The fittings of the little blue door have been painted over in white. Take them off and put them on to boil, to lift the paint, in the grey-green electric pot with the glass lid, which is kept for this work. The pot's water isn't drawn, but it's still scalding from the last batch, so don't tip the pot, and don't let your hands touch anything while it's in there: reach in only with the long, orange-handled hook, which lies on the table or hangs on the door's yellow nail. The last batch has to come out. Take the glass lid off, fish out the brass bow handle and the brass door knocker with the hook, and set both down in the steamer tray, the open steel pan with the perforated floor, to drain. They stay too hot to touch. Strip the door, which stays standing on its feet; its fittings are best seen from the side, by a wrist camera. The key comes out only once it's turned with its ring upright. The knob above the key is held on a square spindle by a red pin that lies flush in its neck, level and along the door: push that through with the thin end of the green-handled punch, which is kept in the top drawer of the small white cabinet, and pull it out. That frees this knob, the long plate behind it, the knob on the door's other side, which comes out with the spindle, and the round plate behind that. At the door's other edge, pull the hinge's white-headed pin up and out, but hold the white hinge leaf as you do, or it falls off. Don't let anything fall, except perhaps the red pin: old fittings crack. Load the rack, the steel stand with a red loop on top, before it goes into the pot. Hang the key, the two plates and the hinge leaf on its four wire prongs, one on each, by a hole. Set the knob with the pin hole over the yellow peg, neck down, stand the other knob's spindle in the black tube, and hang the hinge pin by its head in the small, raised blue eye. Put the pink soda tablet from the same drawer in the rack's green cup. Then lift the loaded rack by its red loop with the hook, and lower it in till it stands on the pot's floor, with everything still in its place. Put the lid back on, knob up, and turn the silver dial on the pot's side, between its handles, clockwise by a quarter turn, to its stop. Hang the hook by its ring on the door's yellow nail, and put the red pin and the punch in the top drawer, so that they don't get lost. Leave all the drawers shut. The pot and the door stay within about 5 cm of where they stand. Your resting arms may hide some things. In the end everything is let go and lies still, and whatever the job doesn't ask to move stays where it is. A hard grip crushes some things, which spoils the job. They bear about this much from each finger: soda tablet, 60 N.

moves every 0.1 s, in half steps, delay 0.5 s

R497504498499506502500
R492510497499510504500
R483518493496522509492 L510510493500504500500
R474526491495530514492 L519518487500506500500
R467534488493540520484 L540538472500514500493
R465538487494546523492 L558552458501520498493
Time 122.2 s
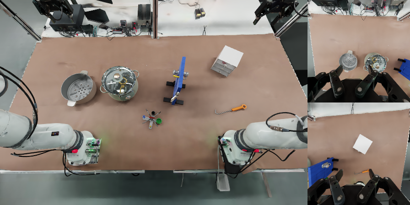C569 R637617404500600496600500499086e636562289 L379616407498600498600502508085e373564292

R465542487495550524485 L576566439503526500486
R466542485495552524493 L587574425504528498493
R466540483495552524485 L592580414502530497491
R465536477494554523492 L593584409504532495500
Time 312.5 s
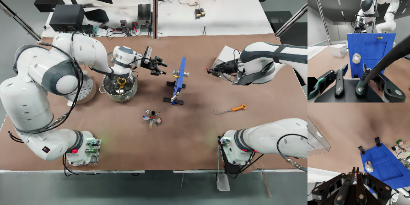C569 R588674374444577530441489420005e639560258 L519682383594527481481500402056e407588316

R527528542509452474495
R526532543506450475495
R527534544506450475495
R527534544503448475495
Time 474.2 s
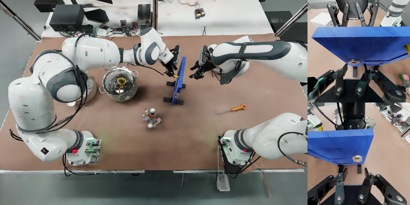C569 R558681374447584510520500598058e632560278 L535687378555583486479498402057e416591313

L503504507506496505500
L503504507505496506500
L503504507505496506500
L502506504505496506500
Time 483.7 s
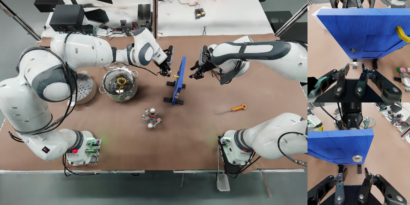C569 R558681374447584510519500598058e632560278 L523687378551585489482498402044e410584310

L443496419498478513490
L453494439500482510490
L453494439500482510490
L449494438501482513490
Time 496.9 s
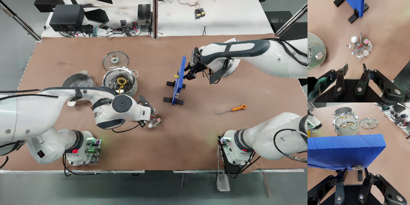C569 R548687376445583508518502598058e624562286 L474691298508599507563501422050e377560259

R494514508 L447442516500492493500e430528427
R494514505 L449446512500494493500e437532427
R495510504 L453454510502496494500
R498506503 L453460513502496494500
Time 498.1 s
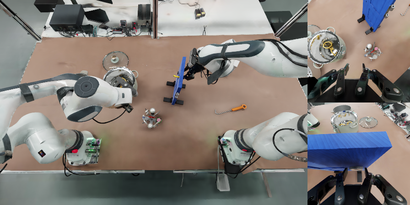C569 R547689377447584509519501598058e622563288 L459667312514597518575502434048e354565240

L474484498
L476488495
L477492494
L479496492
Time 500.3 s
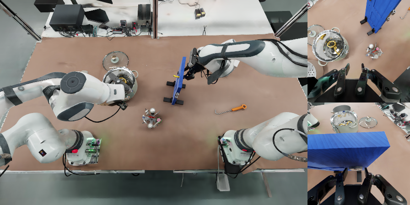C569 R547689378447584510519500598058e622563288 L454663314516597519576500435043e349569234

R500498500500498500460
R500498500500498500460
R500498500500500500460
R500498500500500500460
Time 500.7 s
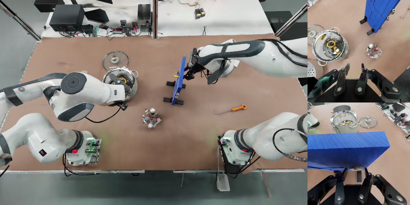C569 R547689377447584510519500598058e622563288 L454663314516597519576500435043e350569234

R500498500500500500460
R500498500500500500460
hold
hold
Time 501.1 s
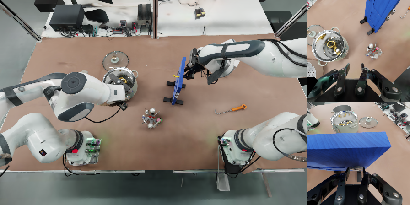C569 R547689377447584510518500598044e622563288 L454663314516597519576500435043e350569234

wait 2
R506498499
R511498498
R516498495
R522498494
R532496493
R540494492
R549492491
R550490489
R547490487
R538490481
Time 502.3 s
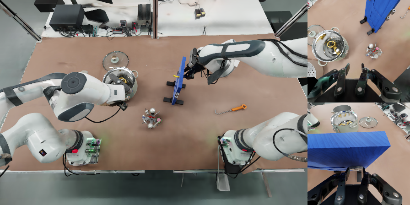C569 R547689377447584510518500598044e622563288 L454663314516597519576500435043e350569234

R530494479
R527494480
R528494481
R530494482
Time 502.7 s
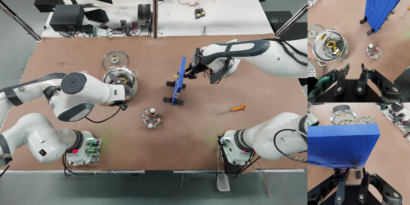C569 R552688378447584511519500598044e624562287 L454663314516597519576500435043e350569234

R530494482
R527496483
R522496484
R517498483
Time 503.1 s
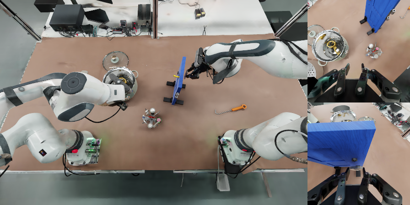C569 R555687377446584511520500598044e626562285 L454663314516597519576500435043e350569234

R516498485
R515500486
R515498486
R515498486
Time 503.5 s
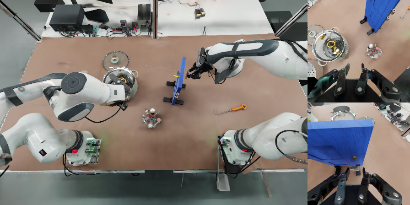C569 R557687377446583511520500598044e627561284 L454663314516597519576500435043e350569234

R515498486
R515498486
R515498486
R512498487
R507498490
R502498494
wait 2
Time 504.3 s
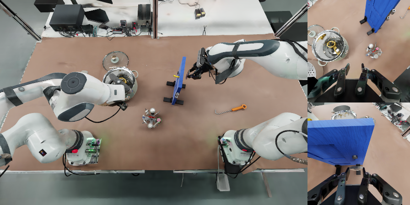C569 R558687376446584511519500598044e628561283 L454663314516597519576500435043e350569234

hold
hold
hold
R502498484499498494490
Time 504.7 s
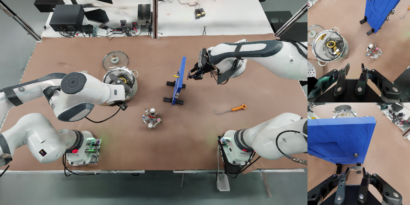C569 R559686375446584510518500598044e629561282 L454663314516597519576500435043e350569234

R508494469498496489490
R515486442497494480490
R519478422498492476490
R516476430498494482490
R515472422498494482490
R517474419500492480490
R513480438499496484490
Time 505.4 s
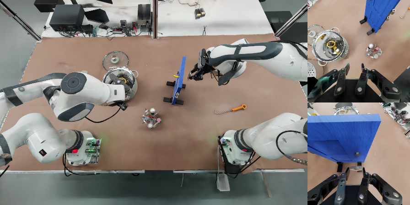C569 R560687373450586508516500599044e630561281 L454663314516597519576500435043e350569234

R504482434501494486490
R497484426499492484490
R495488432501492486490
R485488425499490487490
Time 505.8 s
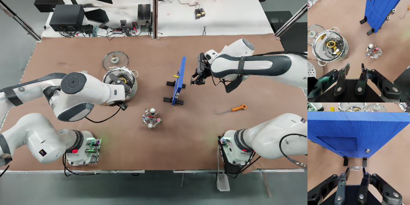C569 R563685362461592504510500599044e634560272 L454663314516597519576500435043e350569234

R480488422501488488490
R477488416501488488490
R470488412503486490490
R464488407501486491490
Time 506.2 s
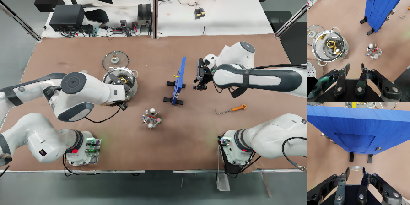C569 R564683351470595502506500600044e638560263 L454663314516597519576500435043e350569234

R459488406501486491490
R468488435502490494490
R465488435501490496490
R463490431501488496490
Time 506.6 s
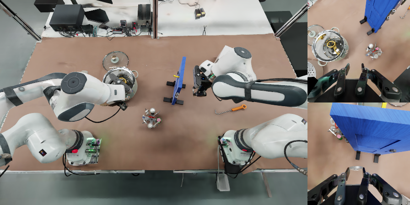C569 R562682339477597499499501600044e640560256 L454663314516597519576500435043e350569234

R461490427501488496490
R453490419501486496490
R448490415502484494490
R455488436502488497490
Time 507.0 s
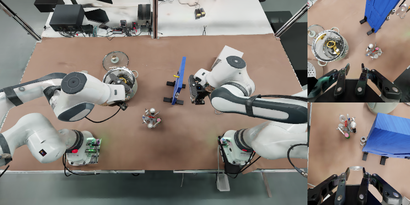C569 R558682327483599498492501600044e642562251 L454663314516597519576500435043e350569234

R445490443500486497490
R436490449500486497490
R419494459498484499490
R403500464497482498490
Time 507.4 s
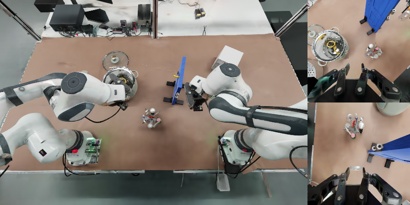C569 R554683316488599497486501599044e643562249 L454663314516597519576500435043e350569234

R390510482496482499490
R378520498493482500490
R373528512492482501490
R372534523492484501490
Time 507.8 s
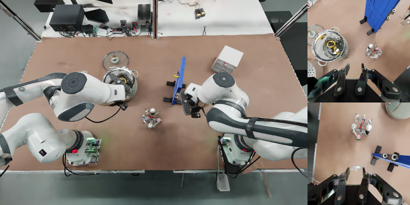C569 R549682308491600499479499598044e643562248 L454663314516597519576500435043e350569234

R381538528490486503490
R388542528490490503490
R400546526492492504490
R406548524494492505490
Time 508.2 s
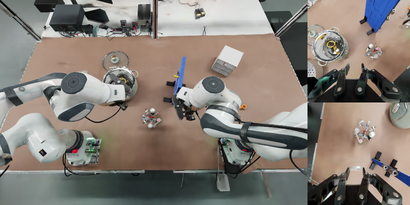C569 R540682306493600501470497595044e638561252 L454663314516597519576500435043e350569234

R418556522494494505490
R425560522494496505490
R435566522494498505490
R440568521494498505490
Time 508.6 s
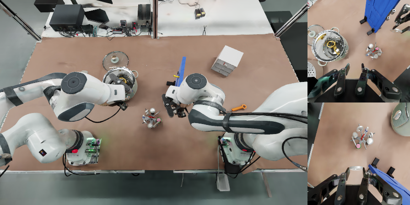C569 R529686310494600500463498593044e626560265 L454663314516597519576500435043e350569234

R448554514494500505490
R452550512494500505490
R455544512494502505490
R456542513495502506490
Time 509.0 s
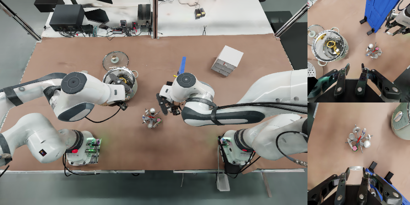C569 R523692315495600499460498592044e619562274 L454663314516597519576500435043e350569234

R459538512495502506490
R461536509495500506490
R461536509495500504490
R463534507496500505490
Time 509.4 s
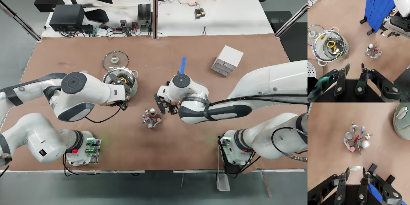C569 R521699317495600499459499591044e614564281 L454663314516597519576500435043e350569234

R460534508496502505490
R461534506495502506490
R462530505495502506490
R462526502495502506490
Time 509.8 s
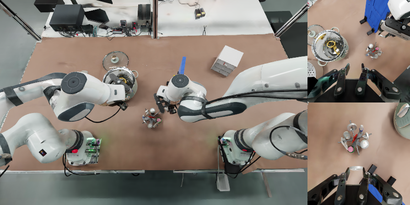C569 R520702319494600498459499591044e612565285 L454663314516597519576500435043e350569234

R464522501496500505490
R466518500496500505490
R466518500496500505490
R466518500496502505490
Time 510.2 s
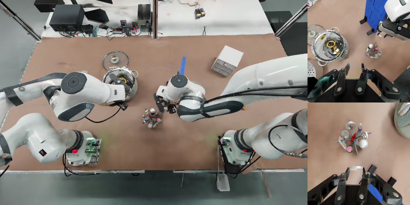C569 R520705320494600498460499591044e610566287 L454663314516597519576500435043e350569234

R467518498496502505490
R467518498496502505490
R467518498496500505490
R467518498496500505490
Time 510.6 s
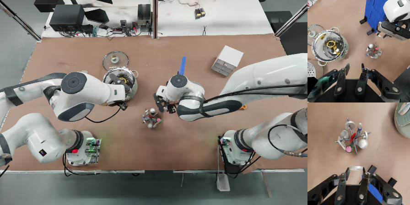C569 R519705320494600498460499591044e610566288 L454663314516597519576500435043e350569234

R467518498496500505490
R467518498496500505490
R467518498496500505490
R470518498
R478516496
R487510498
R493504500
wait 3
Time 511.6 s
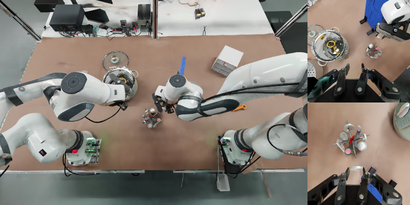C569 R516707320492600497460499591044e608567289 L454663314516597519576500435043e350569234

hold
hold
hold
hold
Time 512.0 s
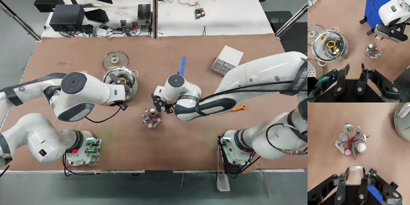C569 R515708320492600496460500591044e607568291 L454663314516597519576500435043e350569234

hold
hold
R500504500
R499512502500498497490
R496518502
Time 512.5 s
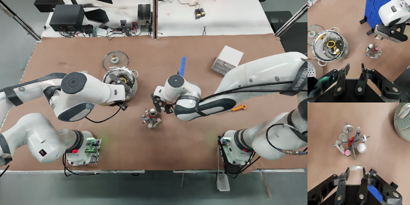C569 R515708320492600497460500592044e607568291 L454663314516597519576500435043e350569234

R493524503501498496490
R490524497
R486522495
R484518491
R483516493
R483514493
R484514491
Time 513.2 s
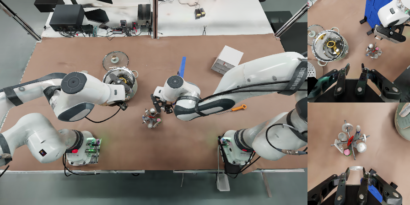C569 R515709321493600498459499591044e606569292 L454663314516597519576500435043e350569234

R487510493
R491508496
R494506498
R496504502
